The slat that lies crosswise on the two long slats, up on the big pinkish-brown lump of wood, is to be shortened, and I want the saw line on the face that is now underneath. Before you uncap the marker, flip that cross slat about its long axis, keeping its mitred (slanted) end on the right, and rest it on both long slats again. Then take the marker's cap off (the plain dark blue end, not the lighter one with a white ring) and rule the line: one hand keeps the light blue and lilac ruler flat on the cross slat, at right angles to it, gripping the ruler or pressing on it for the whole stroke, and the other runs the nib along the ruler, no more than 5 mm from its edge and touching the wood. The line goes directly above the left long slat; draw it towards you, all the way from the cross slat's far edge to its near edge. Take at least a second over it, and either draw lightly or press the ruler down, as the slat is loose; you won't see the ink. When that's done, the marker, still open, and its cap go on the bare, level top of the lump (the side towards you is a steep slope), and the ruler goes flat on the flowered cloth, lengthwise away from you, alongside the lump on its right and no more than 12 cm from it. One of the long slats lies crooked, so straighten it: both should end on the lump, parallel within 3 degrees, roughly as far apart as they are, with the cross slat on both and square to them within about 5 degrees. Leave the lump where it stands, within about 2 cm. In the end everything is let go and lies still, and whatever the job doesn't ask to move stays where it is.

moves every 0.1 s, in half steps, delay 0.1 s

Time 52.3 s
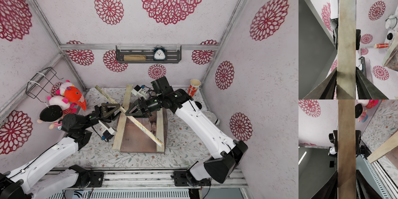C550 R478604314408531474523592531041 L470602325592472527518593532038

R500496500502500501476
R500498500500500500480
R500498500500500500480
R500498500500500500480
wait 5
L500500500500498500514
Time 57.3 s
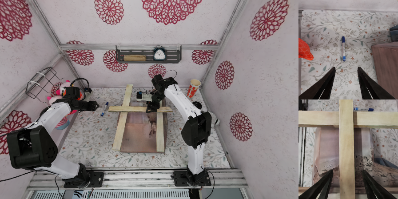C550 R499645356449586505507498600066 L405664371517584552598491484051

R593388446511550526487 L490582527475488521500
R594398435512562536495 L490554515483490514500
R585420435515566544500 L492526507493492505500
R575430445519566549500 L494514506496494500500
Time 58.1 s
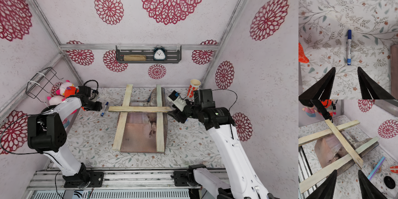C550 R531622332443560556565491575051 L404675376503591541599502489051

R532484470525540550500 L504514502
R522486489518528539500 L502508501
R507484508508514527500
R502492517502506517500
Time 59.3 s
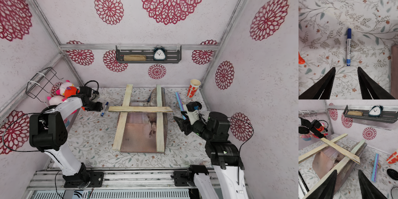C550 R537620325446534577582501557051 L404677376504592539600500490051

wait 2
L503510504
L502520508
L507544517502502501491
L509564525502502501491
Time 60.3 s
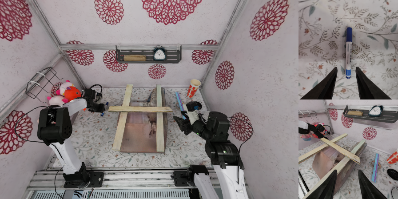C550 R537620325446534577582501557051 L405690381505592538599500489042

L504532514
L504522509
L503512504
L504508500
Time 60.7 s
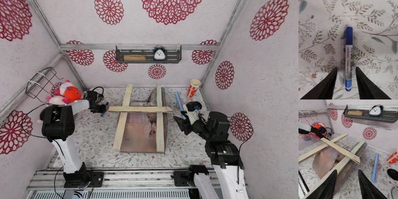C550 R537620325446534577582501557051 L405695383505592539599500489042

L504508497501500503487
L505508496499500502487
L503508495499500502493
L501510494
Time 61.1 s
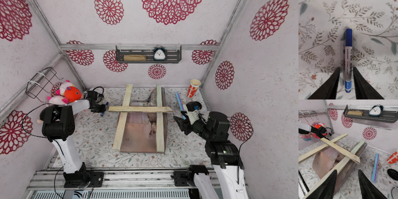C550 R537620325446534577582501557051 L406695384505592540599500489030

L501510494
L499508493
L498506495497500501479
L499504497499500502479
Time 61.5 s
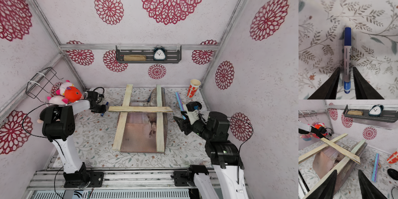C550 R537620325446535577582501557051 L406695383505592540599500488025

L499502497500500500490
L498502499500500500495
L499502497500500500494
L499502497500500500494
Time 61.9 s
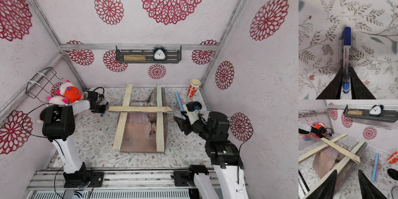C550 R537620325446535577582502557051 L406695383505592540599500488015

L499502497500500500486
hold
L499490497
L499476497
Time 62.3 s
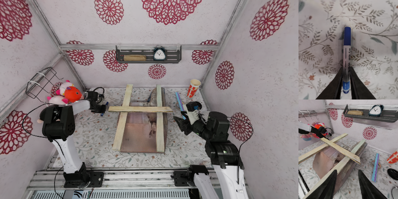C550 R537620325446535577582501557051 L406695384505591540599500488015

R489492508494498503500 L499444497
R477484517486496509500 L499414497
R450470537471494516495 L499376497504500500490
R430458553458494523495 L498344499513500500490
R406460569444496524500 L497314496523500499490
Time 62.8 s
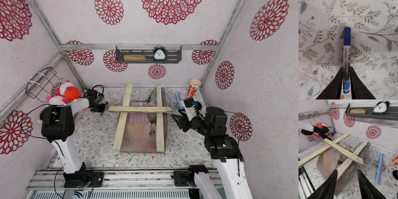C550 R532617328441538571579509561048 L406690382505593537599499488015

R393468576434498526500 L497304489529500497490
R378488570431502522500 L497302476531500497490
R373504563430504517500 L500306466531500497490
R367518544433506511500 L514320457531498494490
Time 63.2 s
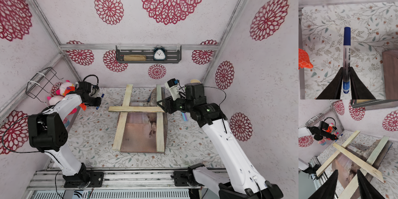C550 R515612340432549554572533561046 L406668382504588547599501488015

R364526540437508507500 L526332455529496488490
R367544528440510502500 L564368453524492481490
R367556519442510498500 L596398452518488476490
R390552511451512494500 L631428448513484468490
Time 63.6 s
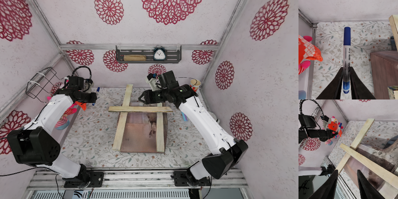C550 R489616347428561533569555547046 L411645375506581559600499491015

R410546506460512494500 L639454441506478464490
R451532503473512495500 L630466432501470460490
R477520501484510496500 L625464429502466458490
R493510501491508495500 L615460421504462454490
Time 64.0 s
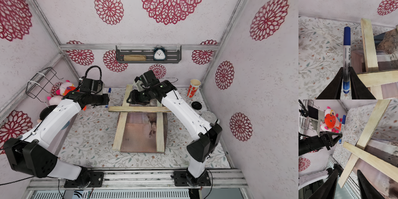C550 R475622347429568521570562536046 L436641366517579559598483495015

R495506504496506495500 L611456417505462453490
R496506507497506496500 L602454412503460447490
R495512509497506496500 L597454409503460445490
R495514509497504496500 L585456410501460444490
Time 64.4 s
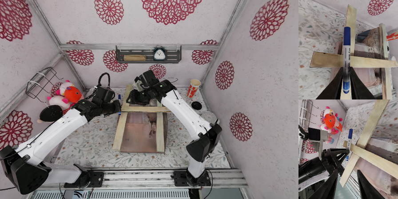C550 R475621347430568521570563533046 L455640352524577559594467505015

R496512507 L575458411500462445490
R497506505 L549458435501466453490
L528460456502470462490
R498496499 L506462485505476473490
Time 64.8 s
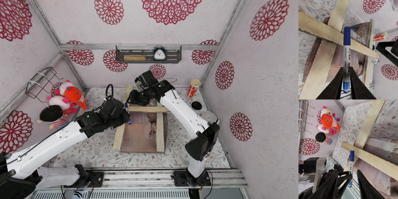C550 R474624348432570522572562531046 L471639335534573559583448517015

R498496499 L496466500507482483490
L493468505507488488490
L494470503507492492490
L494470503508494493490
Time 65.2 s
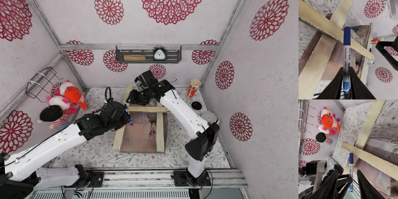C550 R474623348431569522572562531046 L473638333534572561577441526015

L494470503510496494490
L495470502509498496490
L497476501506498497490
L499488502
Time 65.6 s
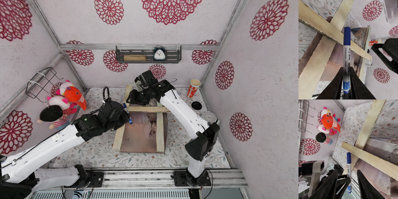C550 R474623348431569522572562531046 L472636334534569564575439526015

L501494503
L502494501
L502494501
L502496501
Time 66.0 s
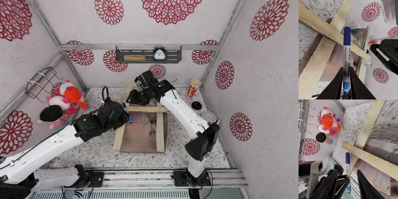C550 R474623348431569522572562531046 L472635334534568564575438526015

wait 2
L500504500
L500504500
L500504500
L500506500
L500506500
L500504500
L500504500
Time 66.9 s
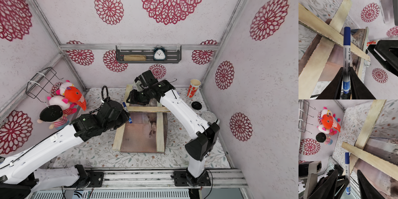C550 R474623348431569522572562531046 L472634334535568565574438525015

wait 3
R491508500
R485516503
R466532509
R452550517
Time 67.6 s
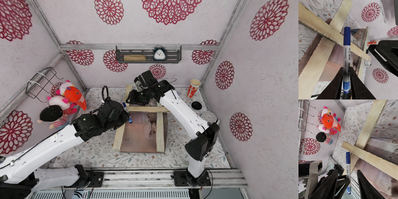C550 R473623348431569522572562532046 L472634334534568564575438526015

R449560523
R453564524499506497500
R469546524501508498500
R480530521503508499500
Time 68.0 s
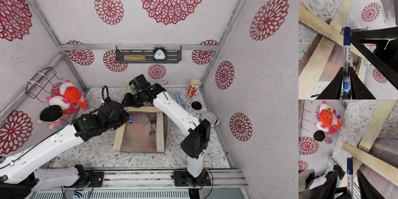C550 R465631349431570519571562533046 L472634334534568564575438526015

R492518519502508501500
R499514515500508500500
R501518512498506499487
R501520510499506497487
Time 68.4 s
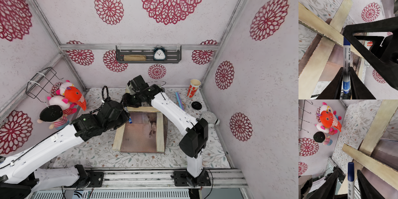C550 R463631350430569521571562533043 L472634334534568564575438526015

R501520510499506497492
R501520510499506497500
R502516508
R501508507
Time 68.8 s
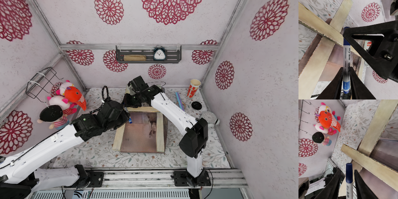C550 R464633351431569522572562532033 L472634334534568564575438526015

R500504504500502500476
R501502503500500500476
R500502500500500500487
R500502500500500500494
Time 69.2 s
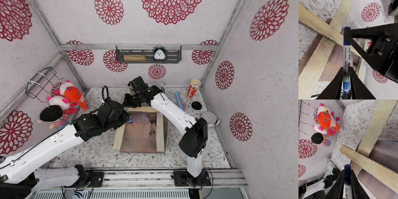C550 R464633351431569522572561531016 L472634334534568564575439526015

R501502498500500500494
R500500500500500500494
R500498500500500500484
hold
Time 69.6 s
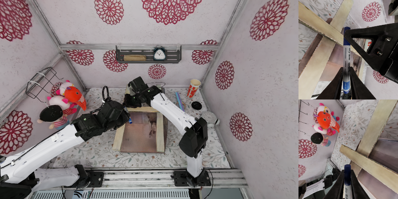C550 R464634351432569522572561531016 L472635334534569564575439526015

hold
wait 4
L501496498501502498517
L499496497501502498517
L494484485501502498530
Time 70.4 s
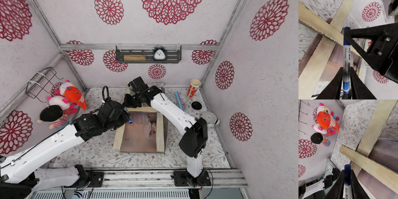C550 R464634351432570522573561531016 L472635334534569564575439526023

R500496500 L486472472500500500516
R501496498 L470452450500500500508
R501496498 L458434430
R504496493498496499490 L451434426502502505500
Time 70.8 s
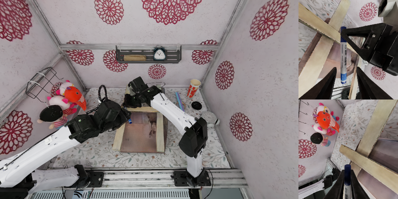C550 R464634351432570522573561531016 L471629330538567564574436523046

R508498489495494497490 L448442429503502511500
R524498463485480494490 L466474450512516525500
R540504440476466494490 L483500468520528534500
R557502415464454494490 L503520490535542544500
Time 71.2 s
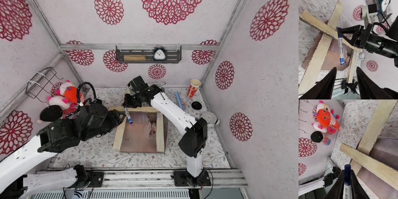C550 R464633350432571520573561532016 L468617320543563565573433517046

R569498401456448497490 L517530502547552548500
R558494406460452499490 L529530509556558548500
R545494413463460501490 L536518513563562548500
R529498434471472503490 L540508510568562546500
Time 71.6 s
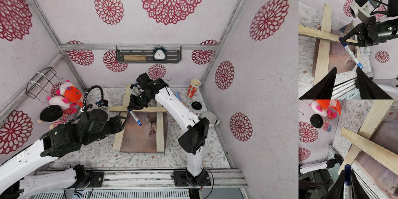C550 R473631340432573495567565536016 L470621319546559566586451484046

R518500453480482503490 L542502507572564543500
R511500472486488504490 L540502501575562543500
R507500483491492504490 L538500500577560542500
R505498487494494503490 L536498497581558544500
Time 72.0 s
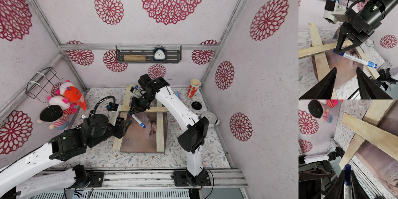C550 R475631335434573484565567537016 L474624319555549567582480447046

R503498490494496503490 L535496494585556544500
R504498493494498503490 L532494492588552543500
R503500495 L528494490589548541500
L525492488590542540500
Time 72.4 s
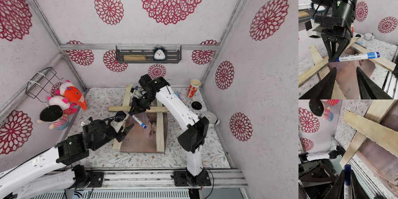C550 R476630334433572481563569536016 L478627319564537568566521427046

L522490485590540540500
R499504497 L518488480593536539500
R501504498 L513488480594532537500
R501504498 L509490475594528537500
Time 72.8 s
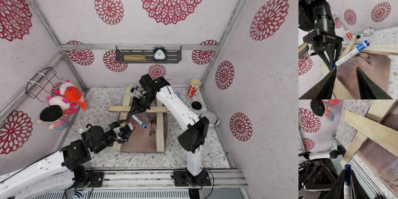C550 R476630334432571480562570536016 L479628317571523567543561433046

R501504498 L505490473596526536500
L504488472593522534500
L501488473589518532500
L501486478572514523500
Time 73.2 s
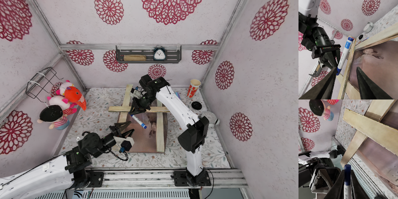C550 R476631333433571480563570535016 L479630314576509565522590462046

L500488479557510517500
L501488485535508510500
L501494489522506505500
L502500492512504504500
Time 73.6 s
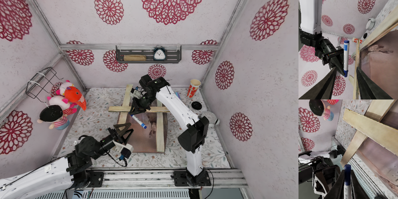C550 R476631333433571480563570535016 L479628313578500562512598486046

L501506494505504503500
L500510496
L502510496
L502510496
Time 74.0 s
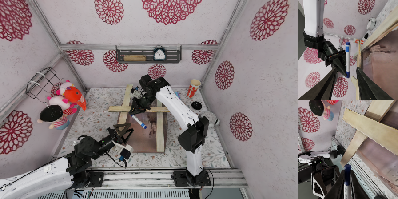C550 R476631333433571480563570535016 L479627312579498561511599489046

L501508498
L500506500
hold
hold
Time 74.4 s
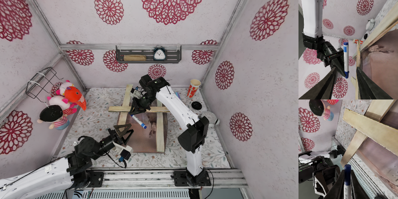C550 R476631333433571480563570535016 L479628312580498560510599489046

hold
L508500507
L517500511
L536498526
L551488537
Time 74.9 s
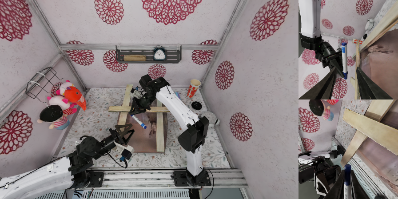C550 R476631333433571480563570535016 L481630313580500560509599488046

L555470541504500493500
L552456539506498489500
L535452528507498488500
R497496496 L525460520506500489500
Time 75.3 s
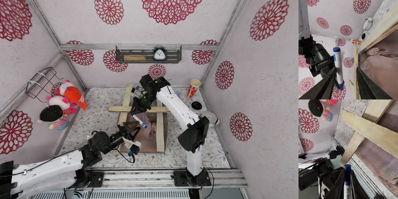C550 R477631334433572481564569535016 L489632318580503560507599487046

R495496493 L514470512504500493500
R496496495 L507474508503500495500
R499496497 L505474507503500495487
R499496497 L503476506503498495487
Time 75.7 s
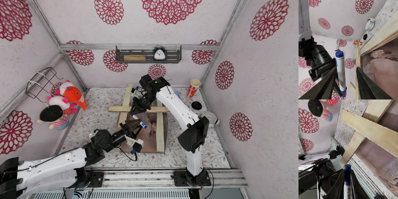C550 R476631334433572481564569535016 L491630319580501560508599488043

L503478506503498495493
R500496500 L504480505
L504484505
L503490504
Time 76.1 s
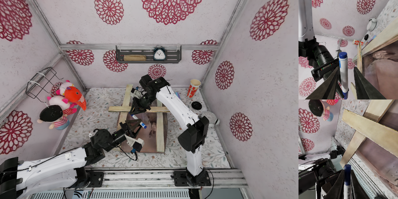C550 R476631334433571480563569535016 L491628320580499560510599489034

L501498503500500500478
L499500502500500500478
L499500502500500500488
hold
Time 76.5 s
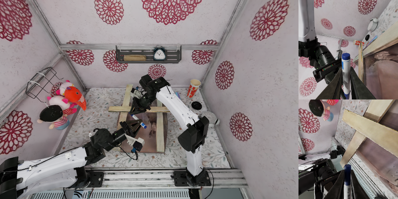C550 R476631334432571480563570535016 L492628320580498560511599489015

hold
hold
L499500502500500500485
hold
R499500502 L504496493500502500490
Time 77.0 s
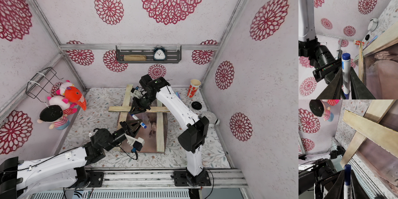C550 R476631334432571481563570535016 L491628320580498560511599489015

R499502506501500498490 L509494487501506498490
R496508516503500499490 L520488472503512499490
R491516525505502498490 L528484461504518497490
R487524536505502498490 L538480446504526497490
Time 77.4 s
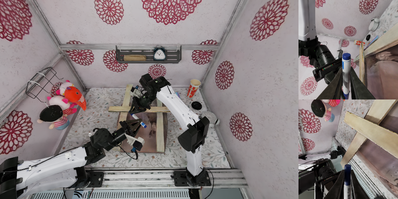C550 R476630334432571481562569536016 L492626320580497560512599489014

R481530549509502500490 L549474431505532496490
R474534561511504501490 L558468418507540495490
R465544572513504500490 L567468405507546495490
R457550584515506501490 L573466394508552493490
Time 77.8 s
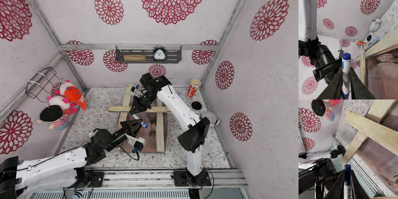C550 R477628333433571481562569536016 L493625319579496561513599490014

R451552594517506502490 L581460380511558492490
R455552587514506503490 L571460390509556491490
R475544559510506499490 L535472444506532494490
R497538553514510487490 L511484497490516493490
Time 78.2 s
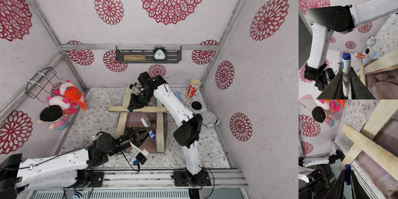C550 R472632343431571486562568539016 L503620305591492541513599490014

R512540559518516476490 L501488528476510489490
R535550578528526456490 L482486575453506482490
R556564594532534440490 L472486603434506476490
R579568602536542429490 L457488618419508470490
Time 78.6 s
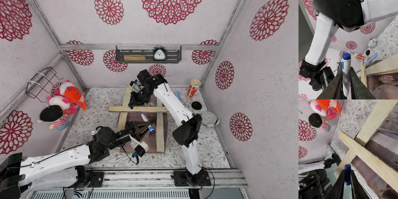C550 R474632349436577499569559542016 L502617314590490541520596480014

R595566606540546422490 L452494615411514468490
R602564598537546422490 L441500605407516466490
R601560591535544426490 L433504598405518465490
R582576572523534437490 L425506589406518463490
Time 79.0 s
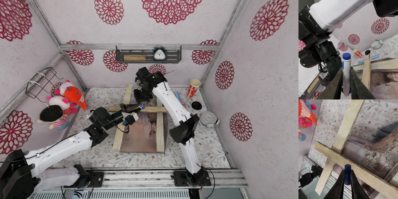C550 R485635361463589526589527537016 L490613338587490549538577448014

R563592557512526448490 L418508585407516461490
R540608540502518462490 L413510573409516462490
R521608532499512472490 L411510563412516461490
R510582528502508483490 L402510556413514460490
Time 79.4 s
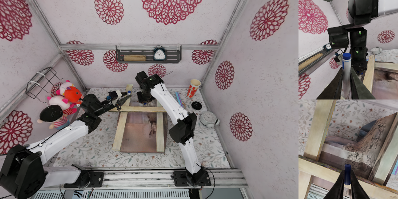C550 R493644366484593532596506529016 L475612354585492553550547427014

R503552529509506491490 L395510552413514460490
R502532526510506494490 L390512543415512459490
R504518522510506494490 L392512535418512458490
R506510515507504495490 L420514518430514465490
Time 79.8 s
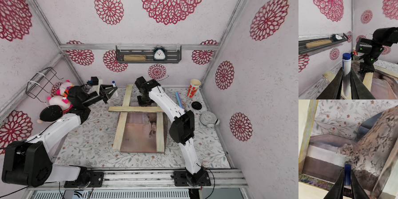C550 R494654368490595530596502527016 L455610366582494556557507418014

R507508513507504495490 L443514508443514471490
R508508511506504494514 L480514496460514481490
R509504509506504494512 L501512489474512488490
R508486507507504495515 L510512490482510495490
